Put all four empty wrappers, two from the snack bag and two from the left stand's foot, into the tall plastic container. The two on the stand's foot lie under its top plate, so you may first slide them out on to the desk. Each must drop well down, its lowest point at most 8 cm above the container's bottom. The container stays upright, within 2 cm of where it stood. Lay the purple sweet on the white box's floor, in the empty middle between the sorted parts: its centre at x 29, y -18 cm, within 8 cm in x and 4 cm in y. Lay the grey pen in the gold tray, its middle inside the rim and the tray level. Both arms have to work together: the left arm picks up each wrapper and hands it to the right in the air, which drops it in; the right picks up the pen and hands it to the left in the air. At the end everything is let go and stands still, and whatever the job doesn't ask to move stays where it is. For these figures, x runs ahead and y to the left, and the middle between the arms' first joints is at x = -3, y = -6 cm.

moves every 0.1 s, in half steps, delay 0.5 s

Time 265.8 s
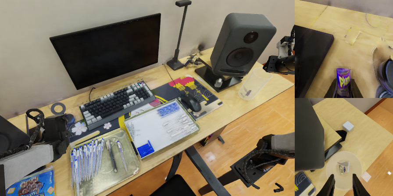C551 R641609391516571569597501476031 L393657326437560549563504578023

L499496502
hold
hold
hold
L517502493501496503500
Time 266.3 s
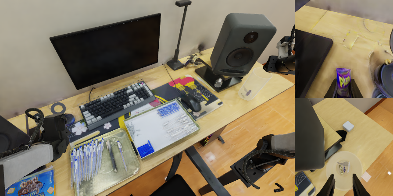C551 R641609391516571569597501476031 L392656327436558550563503578023

L534502487500494504500
L556496484500500504500
L573496482497506501500
L577494482495514497500
L576492484493520496500
L580496481489526494500
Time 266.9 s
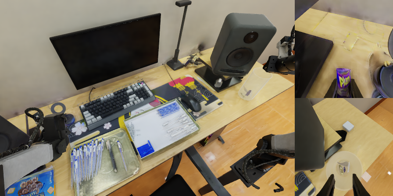C551 R641609391516571569597501476031 L393654328434557550562503578023

L585502484488530493500
L591506487485534494500
L594510489483536493500
L595512487481536492500
L593514486481536492500
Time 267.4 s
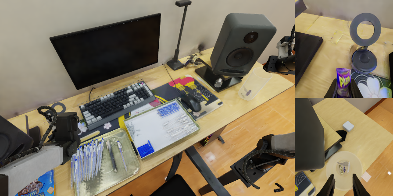C551 R641609391516571569597501476031 L409648328439555557570502572023

L593518486482534495500
L593522486482532495500
L595526487482530495500
L595524492482528495500
L592520497485526494500
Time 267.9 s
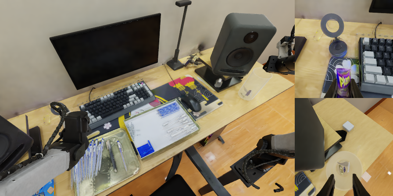C551 R641609391516571569597501476031 L426642329453557567583502556023

L594514502489526494500
L593520504488524496500
L592530501486522497500
L593538504486520497500
L592552501483520498500
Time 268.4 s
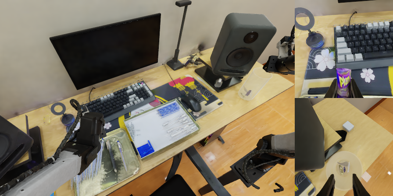C551 R641609391516571569597501476031 L446641330468561572592503539023

L591566499480518499500
L590568498480518499500
L589564500483516498500
L589560500483516498500
L588560501483516498500
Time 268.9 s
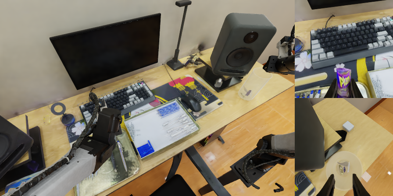C551 R641609391516571569597501476031 L463637333478560577596501527023

L590562501483516498500
L589564500482516500500
L588568497482516500500
L588568497480516499500
L582570496480516499500
